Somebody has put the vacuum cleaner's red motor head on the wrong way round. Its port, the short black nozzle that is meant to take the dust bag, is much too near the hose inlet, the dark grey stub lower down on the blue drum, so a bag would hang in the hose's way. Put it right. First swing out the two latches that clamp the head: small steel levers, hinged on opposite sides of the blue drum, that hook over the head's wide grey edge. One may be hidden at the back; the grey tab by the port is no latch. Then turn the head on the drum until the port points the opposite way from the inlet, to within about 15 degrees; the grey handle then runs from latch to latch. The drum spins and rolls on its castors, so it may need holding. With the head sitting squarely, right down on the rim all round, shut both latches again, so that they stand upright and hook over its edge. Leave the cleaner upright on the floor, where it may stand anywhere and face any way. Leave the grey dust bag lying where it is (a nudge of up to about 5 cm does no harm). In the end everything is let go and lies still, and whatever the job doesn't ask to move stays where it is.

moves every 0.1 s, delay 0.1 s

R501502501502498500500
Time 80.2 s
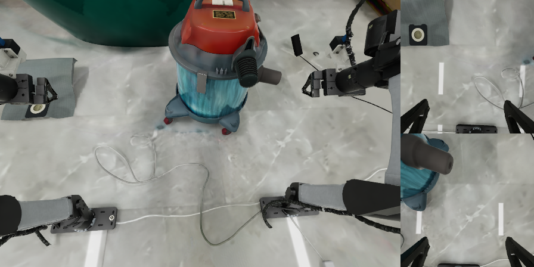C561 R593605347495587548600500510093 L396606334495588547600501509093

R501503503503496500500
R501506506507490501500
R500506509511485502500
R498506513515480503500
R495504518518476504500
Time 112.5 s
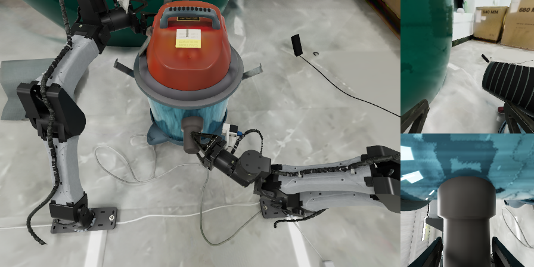C561 R501627316420501560501600500060 L467592419580506560560499420094

L502499501
L501498501
L500497500
L499496500
L499496500
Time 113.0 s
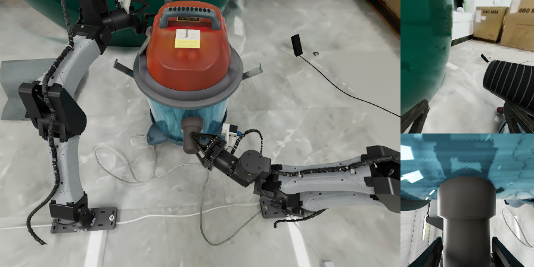C561 R501627316419501559501600500060 L468593420580507559560497420094

L499497499
L499497499
L499498499
hold
hold
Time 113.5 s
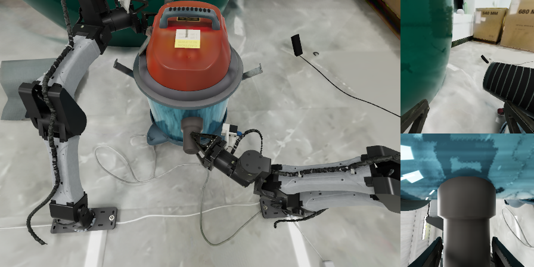C561 R501627316419501559501600500060 L468592420580506559560497420094

R501500501500500500533 L498499498
R501500501500500500533 L496498497
R501498503500501501524 L494497495
R503485508500505506500 L492497493
R503485508500505506500 L488493489
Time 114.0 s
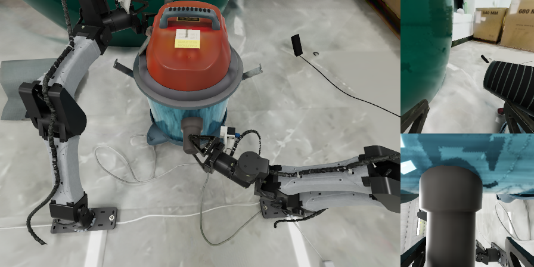C561 R500631314417506555507600500092 L468594420580506559560497420094

R503485508500505506500 L483485485
R502485507500504506500 L479477479504500500500
R502485507500504506500 L477471476505500500500
R506486504501503505500 L477472474506500500500
R510489500502502503500 L478476475506501500500
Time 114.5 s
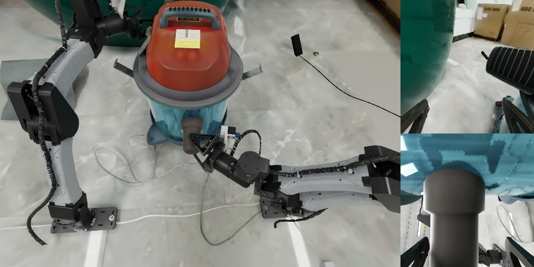C561 R500630315417504556505600500092 L462596417580509560560494421094

R519493497505501499500 L478482476505500500500
R527500494506500495500 L477485477504500500500
R536511496510500489500 L476486477504498500500
R540517498512500485500 L475485477505498500500
R539519504514500480500 L475484477505497500500
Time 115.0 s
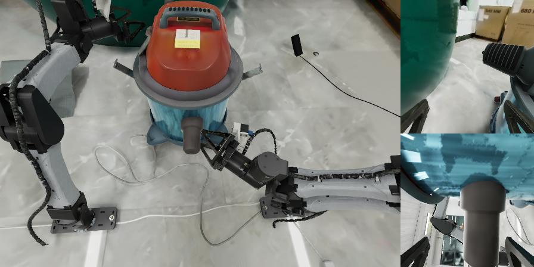C561 R510622314419495558499600508092 L453595410578508562562494422094

R534519506514498477500 L475484477506496500500
R527519506513495473500 L474486476505495500500
R521524504511493469500 L474487476505495500500
R517520503510490467500 L473488477505494500500
R515511504510488467500 L472488477505494500500
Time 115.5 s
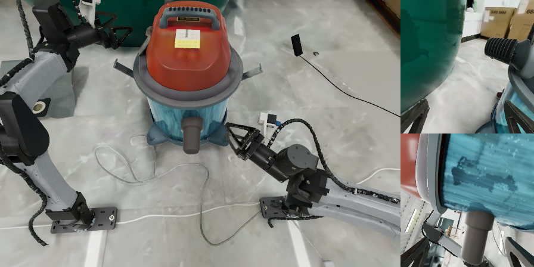C561 R526618320422497563517595526092 L443595404574507567567495426094

R515506504510487468500 L473490476504493500500
R515505502510485468500 L473491476504493499500
R515505502511484470500 L474492475504493499500
R516505504513483472500 L474492476504492499500
R519507506514484475500 L474493475504492500500
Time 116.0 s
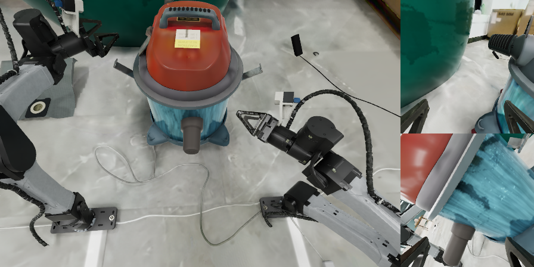C561 R537613329423512562545579541092 L433596396568505573573496432094

R522506505516485479500 L475494475504492500500
R512505497512485486500 L482493481504494500500
R513500496514487489500 L484494482504494500500
R516496498515490490500 L484497481503494500500
R518495501514493493500 L485498482502494500500
